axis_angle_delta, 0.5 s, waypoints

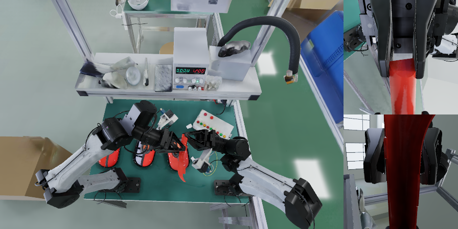R 121 -20 361, 6 91 41, -15 -40 90, 18. L 70 6 363, -20 -86 -47, -16 -44 88, 37. Camera -147 31 971, 50 1 -86, 2 -100 1

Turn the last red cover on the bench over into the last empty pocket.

right position: 0.0 0.0 0.0; rotation: -0.69 0.68 -0.25 0.1; gripper: 1.2
left position: 0.3 -0.2 -0.1; rotation: 0.31 -0.03 0.95 1.2; gripper: 3.1
